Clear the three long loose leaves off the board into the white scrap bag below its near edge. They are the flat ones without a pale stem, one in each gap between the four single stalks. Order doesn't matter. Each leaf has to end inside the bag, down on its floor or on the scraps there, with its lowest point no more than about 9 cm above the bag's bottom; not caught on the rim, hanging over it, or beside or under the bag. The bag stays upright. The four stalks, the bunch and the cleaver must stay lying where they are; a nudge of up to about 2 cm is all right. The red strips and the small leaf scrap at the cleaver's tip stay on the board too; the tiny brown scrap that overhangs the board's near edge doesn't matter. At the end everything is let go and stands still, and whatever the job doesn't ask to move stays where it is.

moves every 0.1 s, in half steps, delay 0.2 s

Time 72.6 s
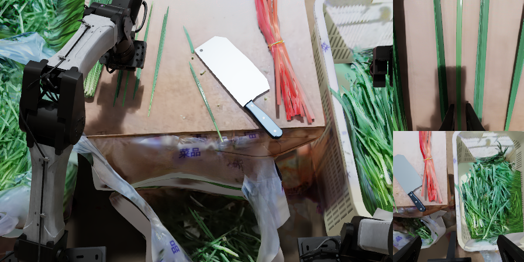C567 R595684355501587550600498501095 L461756399501598518599501487015

L492554492490500506500
L492554492490500506500
L492556490490500506500
L500500500500500500500
hold
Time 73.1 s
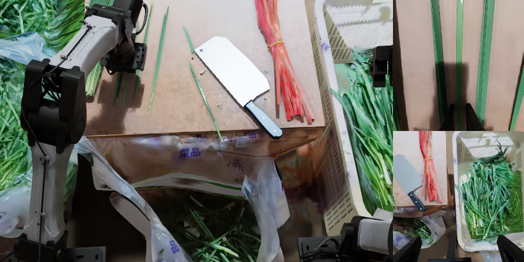C567 R595684355501587550600498501095 L461758398501599516599502487015

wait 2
L500508498
L498512496498500502500
L498512496498500502484
L498512496498500500484
L498512496498500500495
L498512496498500500495
L498512496498500502495
L500496498
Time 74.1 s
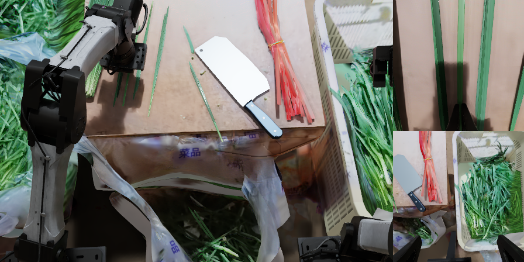C567 R595684355501587550600498501095 L461758398501599516599502487005

L500482500
L500464502
L500448508
L502452510
L500464506
L498480498
L496492496
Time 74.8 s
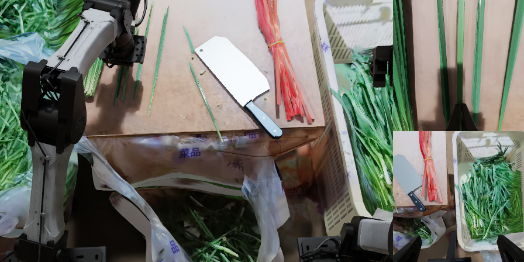C567 R595684355501587550600498501095 L461751400501598517599501487005

L496498498
L498496502
L500496504
L500496504
L500498506
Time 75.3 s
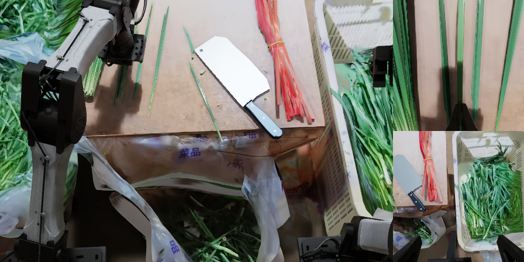C567 R595684355501587550600498501095 L461750399500599515599502487005

hold
L500504502
L498506500
L498508500
L498508500
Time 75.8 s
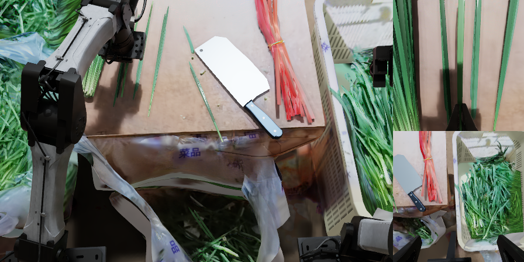C567 R595684355501587550600498501095 L461749400501599517599502487005

L500508500
L498510500
L498508498
L500506500
hold
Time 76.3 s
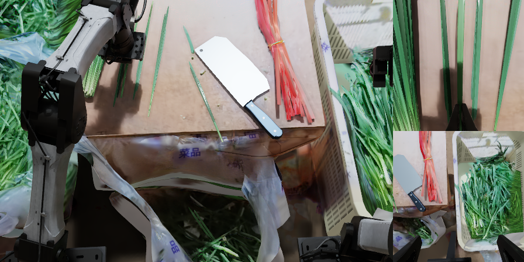C567 R595684355501587550600498501095 L461749399500599516599502487005

hold
hold
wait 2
L509492482500498498495
L520486463500496498495
L540472422500488498495
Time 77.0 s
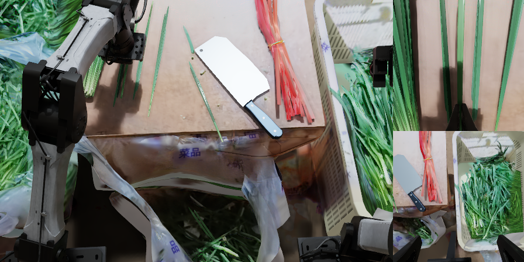C567 R595684355501587550600498501095 L461750399500599515599502488005

L565440395504484498495
L584418380512476495495
L590416378516468493495
L582442370512460495495
L576466367508454496495
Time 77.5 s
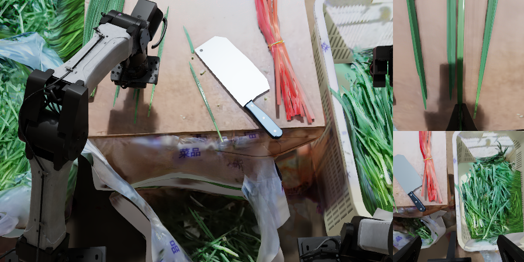C567 R595684355501587550600498501095 L473747377497599511600503494005

L572480363506448496495
L572482361506446496495
L572476361506444494495
L570474363506442494495
L566478361506442494495
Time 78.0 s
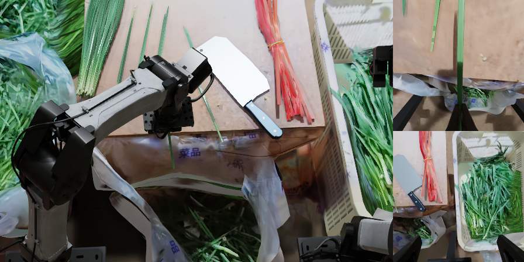C567 R595684355501587550600498501095 L490745348494599511599504517005

L561482357502442498495
L555500354502444500495
L551516358500446500495
L542556378500450500495
L533596395498454504495
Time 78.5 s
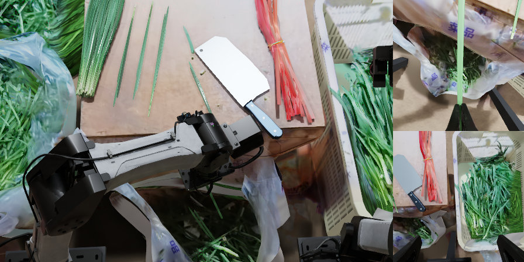C567 R595684355501587550600498501095 L509744318496599512591499541005

L519640429498464504495
L512658455500472502495
L507658480500482498495
L512652493500488492495
L514646499500494490495
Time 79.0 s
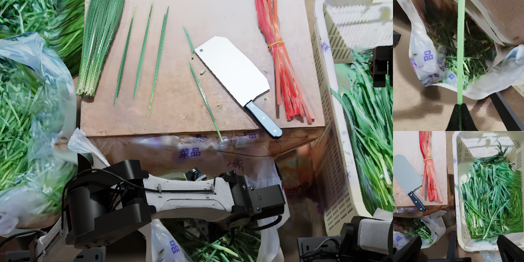C567 R595684355501587550600498501095 L512770303488599510582505557005

L514642499500496490495
L512640499500498492495
L510638498500500492495
L508636496500500494495
L514634499500500492495
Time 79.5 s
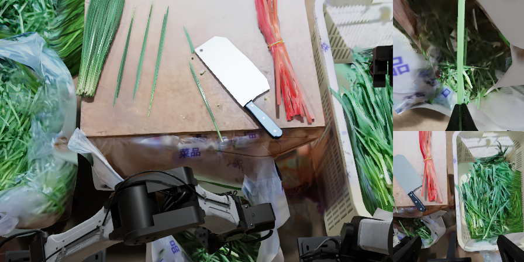C567 R595684355501587550600498501095 L512800303488599510581504559005

L520624499500500492495
L518616499500500492495
L514586499500500494495
L508564496
L504530496
